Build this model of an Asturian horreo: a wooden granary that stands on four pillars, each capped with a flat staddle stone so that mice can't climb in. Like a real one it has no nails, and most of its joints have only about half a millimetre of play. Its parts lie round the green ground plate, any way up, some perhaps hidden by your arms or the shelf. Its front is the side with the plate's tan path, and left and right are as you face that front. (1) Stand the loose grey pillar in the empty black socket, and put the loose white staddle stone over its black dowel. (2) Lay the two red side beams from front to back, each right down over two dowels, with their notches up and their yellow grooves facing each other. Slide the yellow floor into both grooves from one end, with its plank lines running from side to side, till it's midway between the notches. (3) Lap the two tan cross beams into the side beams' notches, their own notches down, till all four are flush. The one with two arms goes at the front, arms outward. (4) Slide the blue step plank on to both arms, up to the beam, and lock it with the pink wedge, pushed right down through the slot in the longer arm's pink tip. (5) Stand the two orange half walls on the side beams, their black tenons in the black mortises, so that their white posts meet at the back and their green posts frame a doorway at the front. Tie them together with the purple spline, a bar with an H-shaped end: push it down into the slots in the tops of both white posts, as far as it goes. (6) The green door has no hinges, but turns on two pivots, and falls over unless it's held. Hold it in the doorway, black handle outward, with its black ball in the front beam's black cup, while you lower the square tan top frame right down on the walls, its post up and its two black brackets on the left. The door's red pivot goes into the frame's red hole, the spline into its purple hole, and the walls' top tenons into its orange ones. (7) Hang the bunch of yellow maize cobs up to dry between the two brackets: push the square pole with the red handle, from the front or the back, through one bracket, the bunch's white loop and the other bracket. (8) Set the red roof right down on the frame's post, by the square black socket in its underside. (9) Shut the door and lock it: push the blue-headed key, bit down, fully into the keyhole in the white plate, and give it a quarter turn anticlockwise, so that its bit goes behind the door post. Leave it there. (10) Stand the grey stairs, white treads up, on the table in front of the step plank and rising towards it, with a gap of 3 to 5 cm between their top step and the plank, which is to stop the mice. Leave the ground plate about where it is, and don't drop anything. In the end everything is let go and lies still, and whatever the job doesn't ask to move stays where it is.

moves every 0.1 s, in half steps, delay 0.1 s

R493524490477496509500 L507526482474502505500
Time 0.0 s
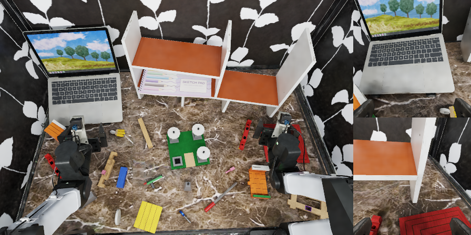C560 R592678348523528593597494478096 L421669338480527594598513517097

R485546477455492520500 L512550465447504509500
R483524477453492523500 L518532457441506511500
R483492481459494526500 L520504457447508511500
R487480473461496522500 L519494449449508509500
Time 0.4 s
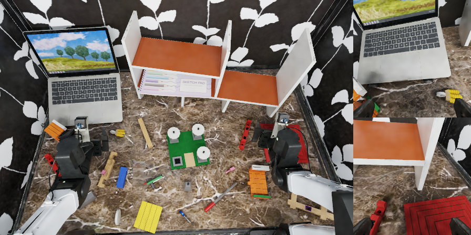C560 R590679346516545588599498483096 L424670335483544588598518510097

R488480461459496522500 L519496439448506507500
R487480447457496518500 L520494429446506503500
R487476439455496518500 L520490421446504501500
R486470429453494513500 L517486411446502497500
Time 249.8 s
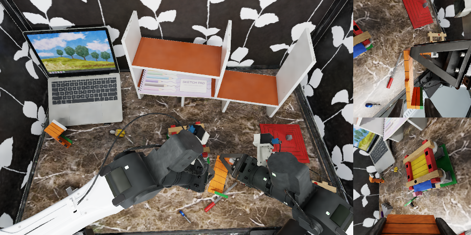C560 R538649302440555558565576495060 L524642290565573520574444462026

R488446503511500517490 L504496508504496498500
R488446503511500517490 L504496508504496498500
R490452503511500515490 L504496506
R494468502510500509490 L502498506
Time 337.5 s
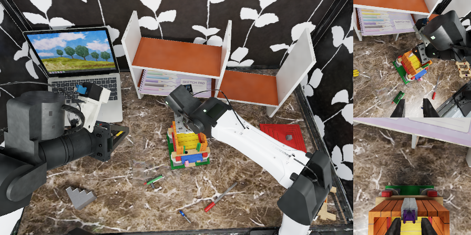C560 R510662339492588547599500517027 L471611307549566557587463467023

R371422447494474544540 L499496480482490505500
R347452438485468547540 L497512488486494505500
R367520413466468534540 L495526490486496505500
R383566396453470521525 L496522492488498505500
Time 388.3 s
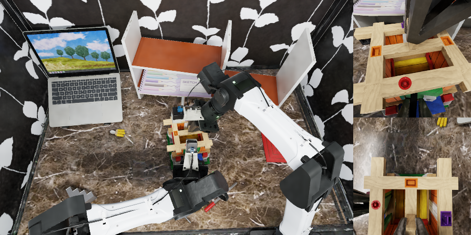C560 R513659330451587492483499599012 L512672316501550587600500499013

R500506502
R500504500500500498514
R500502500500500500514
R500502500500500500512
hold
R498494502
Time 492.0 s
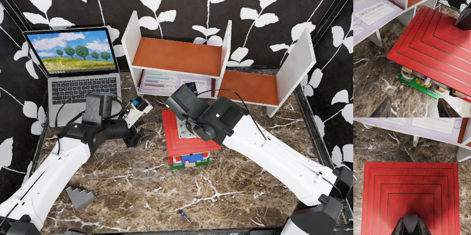C560 R512648331491586550599500517016 L482659332571560536555484418058

R500524500
R500520500
R500516500
R500510500
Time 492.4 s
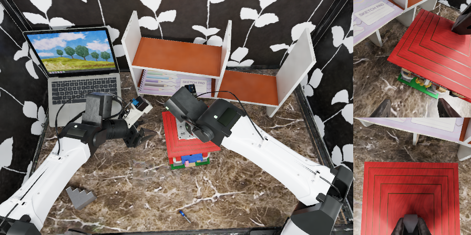C560 R512650331492586550599500517016 L482659332571560536555484418058

R500512500
R502510500
R500510500
R500508500
R500508500
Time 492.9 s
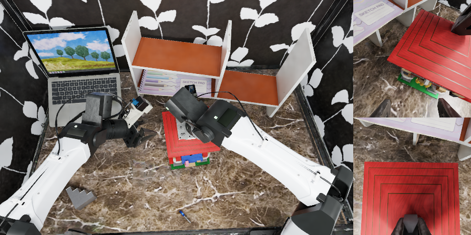C560 R512650331491586550599500517016 L482659332571560536555484418058

R500508500
R500508500
R500508500
R500508500
R500506500
R500506500
R500506500
R500506500
R500506500498500500514
R500502500500500500514
R500504500500500500512
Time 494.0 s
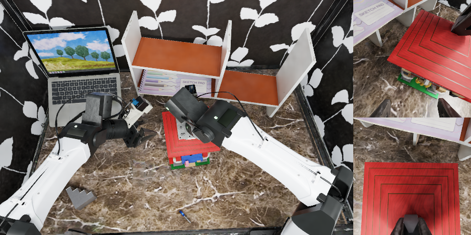C560 R512650331491586550599501516027 L482659332571560536555484418058

hold
R504500496
R504500496
R504500496
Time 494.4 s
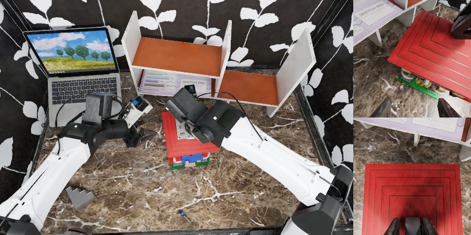C560 R511651331490586551599501516029 L482659332571560536555484418058

R504500496
R504500496
R504498496
R504500496
R504498496
R504498496
R504498496
R504500496
R502498496
R502498498
hold
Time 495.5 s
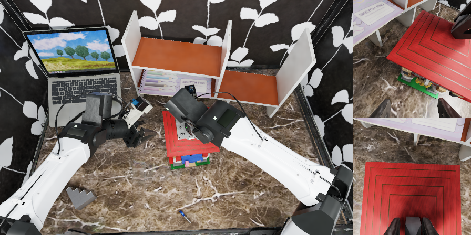C560 R512651331492586550599500516029 L482659332571560536555484418058

R498496502
R498496502
R498496502
R511480481496498494500
R524464459493498488500
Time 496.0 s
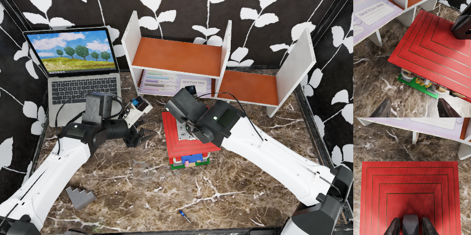C560 R513651330492587549599499516029 L482659332571560536555484418058

R557454449489488479500
R585456445485482473500
R625468455483480473500
R644476466481478477500
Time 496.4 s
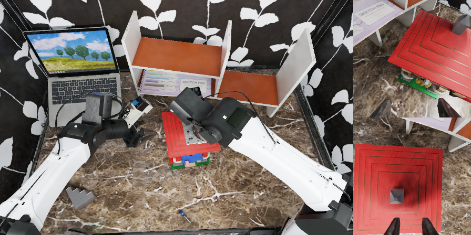C560 R522644323499590543597491523029 L482659332571560536555484418058

R658490472481484483500 L511502477495506512473
R654504470479486489500 L521504451491514522473
R640512466480490497500 L543490414492526536483
R634514463484494505500 L554476391498536544500
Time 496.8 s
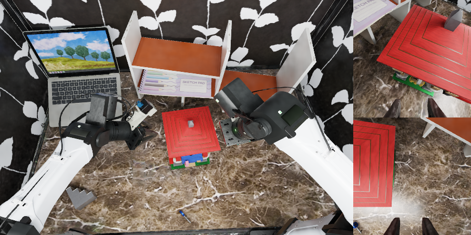C560 R550641319504594535596487523029 L487660326569566529550484415032

R626516461491500514500 L555466369505546550500
R620516460497506520500 L546466360509552555500
R596514465505508520500 L530482357513558563500
R575512476509508519500 L518498357516562569500
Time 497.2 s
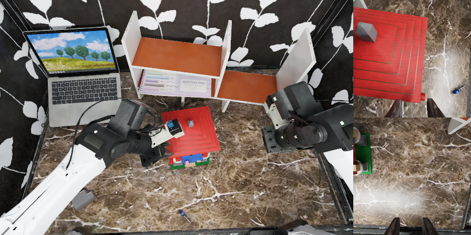C560 R574642312501595531599495512029 L502653305560579513524498403032

R553514487511508515500 L509522366520566573500
R542516492509508511500 L504538382524568575500
R522514501508504508500 L505564406526568578500
R503510510506498504500 L510580424530566578500
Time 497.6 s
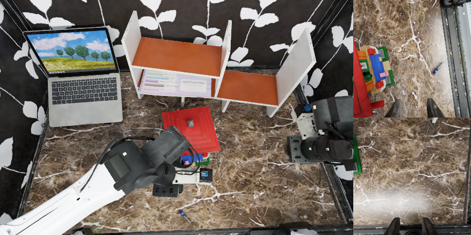C560 R584643307500594534600499503029 L510656282535593503483510402032

R493506516506494504500 L511598439532566576500
R493508516504494504500 L517608449534566572500
R493508516504494502500 L516618455534562566500
R493508516504494502500 L520622459531558558500
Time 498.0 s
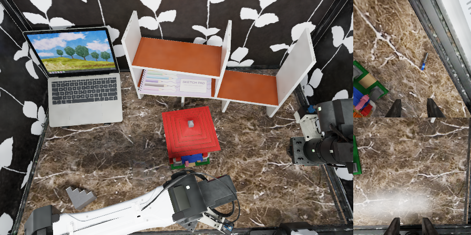C560 R583643307499594535600500504029 L516675268502600508445508417032

R495506514 L511608479524540539500
R497504510 L502594496515524523500
R498502506 L479570511509510515500
L463556514505504516500
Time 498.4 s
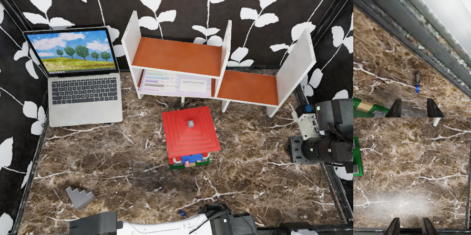C560 R583644309497593537600501506029 L518692263490598516430504429032

L467536512505502514500
L473522513503502512500
L477510513503500510500
L477508513503500510500
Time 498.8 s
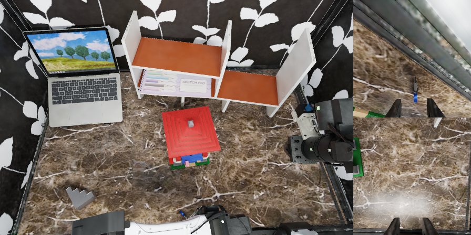C560 R583644309497593537600501506029 L517695263489598516430503429032

L475508513503500510500
L473506513503500512500
L477506511503500510500
L482502507504502508500
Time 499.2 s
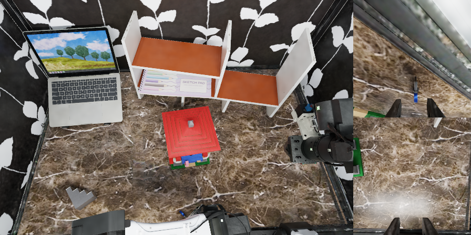C560 R583644309497593537600501506029 L516696264487598517430503429032

L484502501502502508500
L488502499500500506500
L494500500
hold
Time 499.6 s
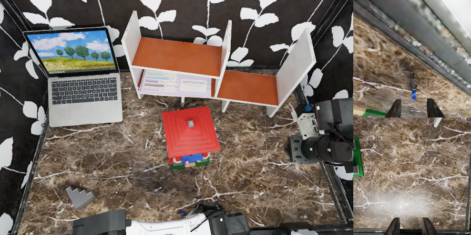C560 R583644309497593537600501506029 L514696264484597518429501429032

hold
hold
hold
hold
L502514502500500498489
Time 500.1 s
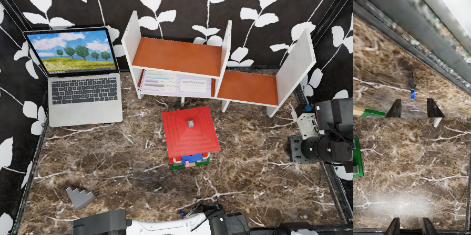C560 R583644309497593537600501506029 L514696264483597518429501429032

L500524504500498498489
L500532504500498498493
L504532504
L510528505
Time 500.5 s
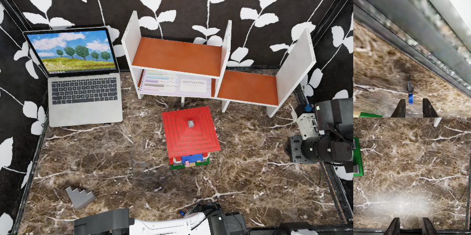C560 R583644309497593537600501506029 L512700265481597517430499429022

L512522505500498494500
L510520505500500494500
L508520504500500494500
L506522502
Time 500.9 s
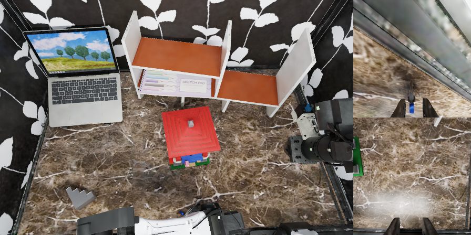C560 R583644309497593537600501506029 L512703265482597517430500428022

L508518502
L510514503
L510508503
L508506500
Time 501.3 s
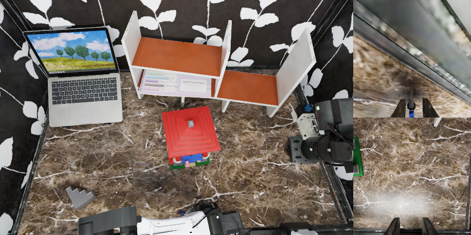C560 R583644309497593537600501506029 L512704266483597517430500428022

L506504500
L506504500
L506504500
L506502500
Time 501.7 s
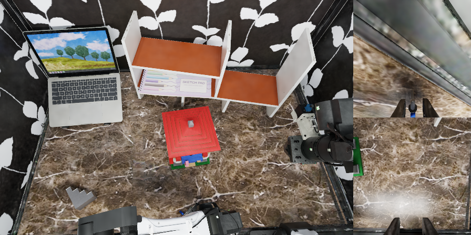C560 R583644309497593537600501506029 L513705266484597517430501428022

hold
hold
hold
L498500498500500500478
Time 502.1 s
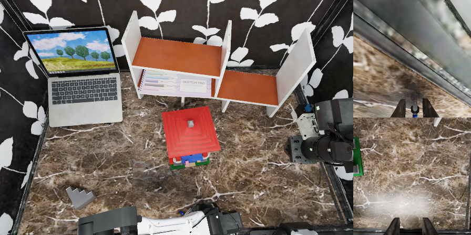C560 R583644309497593537600501506029 L513705266484597518430502428022

L498500500500500500478
L498500500500500500489
L498500500500500500492
L498500500500500500492
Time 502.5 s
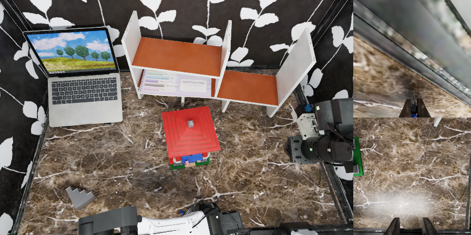C560 R583644309497593537600501506029 L513705266484597518430502428008

L498500500500500500492
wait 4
L484470495498496506492
L470440490497492512493
L450398497496466504492
L446360507497440488493
L441350517498412472493
L435364519498396466493
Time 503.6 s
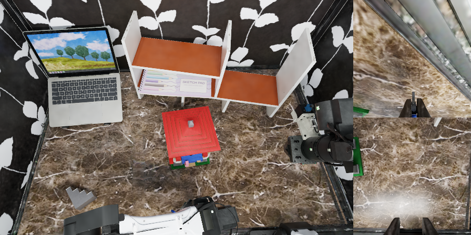C560 R583644309497593537600501506029 L505691268483598513447502415008

L433398512494390470492
L434428504487388473492
R489502517517484489496 L442448501483388477492
R476504535533468478500 L454454500481388477492
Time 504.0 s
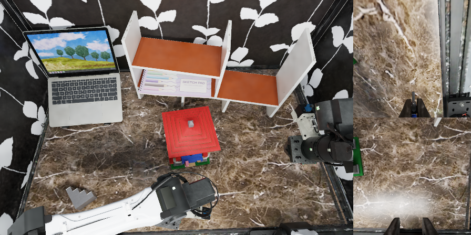C560 R583644309497593537600500507028 L494677273495600504500504400008

R444514541552444469500 L468458502481388475492
R417512546566430464500 L478462503479388475493
R394512540578426464500 L486466505477388475492
R380508542586430469500 L492468508475390477493
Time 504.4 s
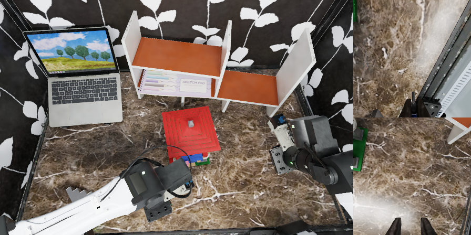C560 R570654309495585552590481540026 L488673275506600496553493415008

R362496533591438481500 L497470512473390477493
R350482524593448493500 L503472516473390475492
R342460503589462513500 L507472522471390474493
R339444485585474529500 L512472529471392472492
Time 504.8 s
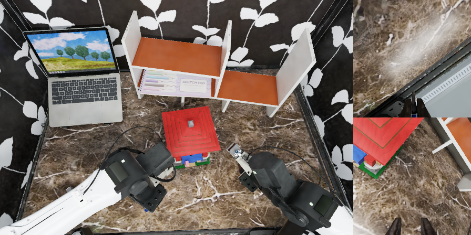C560 R547665305477565572563453562026 L484672277518598489588479457008

R344428466572488546500 L516470535469392472492
R350422450559498559500 L518472539467394472492
R361422432542510570500 L516472541467400474493
R372428419530516578500 L516472545469406474493
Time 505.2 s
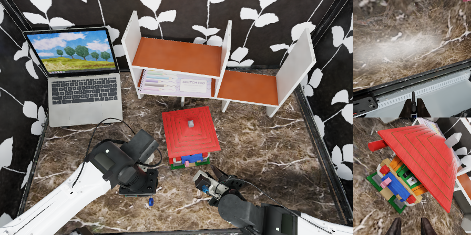C560 R521664294457540581558443559026 L484671283533594488594469512008

R381434405518516581500 L512474539475424477493
R381442397508516583500 L510478535479438481493
R390448418502510572500 L509482527485456485492
R401458443497506558500 L507484524491470487493
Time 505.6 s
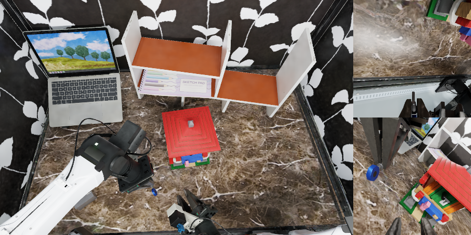C560 R501665275447522582567452556026 L483670288543590490582466547008

R438470491498508540500 L507486516496482492493
R459476522499508524500 L507488510498490494493
R479474523499508518500 L510488507500494494493
R483472517499506516500 L510488507500496494493
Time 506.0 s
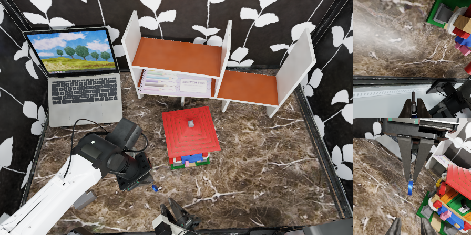C560 R495666276448518584572457554026 L483669289545589491578466552008

R482472503499502514500 L508488506500496494493
R484474499499500514500 L508488506
R484476497499500512500 L508488506
R484476497499500512500 L506490506
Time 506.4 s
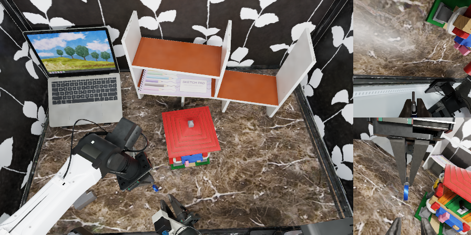C560 R494665276448517584574459554026 L483669289546588491577465554008

R486480497499500510500 L506490504
R492488500500500506500 L504490504
R498496500 L502492504
L502492504
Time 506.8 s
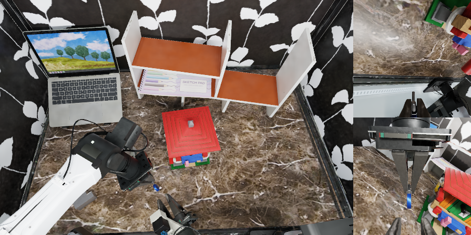C560 R492663276448515584575462554026 L484668290547588491576465554008

L502496502
hold
hold
hold
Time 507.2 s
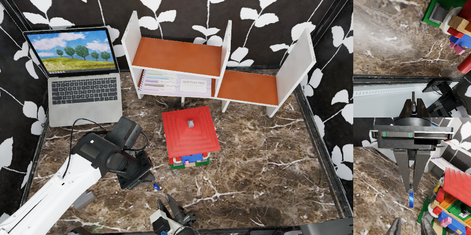C560 R492663276448515584575462554026 L484668290547588492576464554008

R493502512
R489504521500498500500
R485504527
R485502525
R483498519500494502500
R485496513500494504500
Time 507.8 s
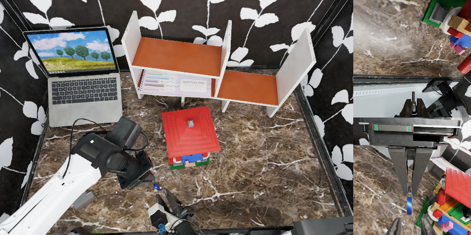C560 R491664280448515584575461554026 L484668290547588492576464554008

R485496513
R485498511
R485500513
R487498511
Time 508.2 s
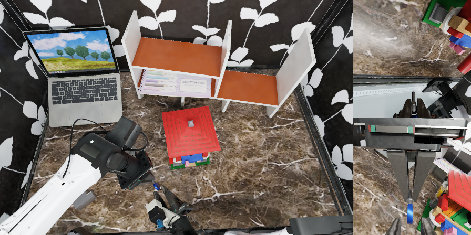C560 R489664282447515583575462555026 L484668290547588492576464554008

R492496508
R496496504
R498496502
hold
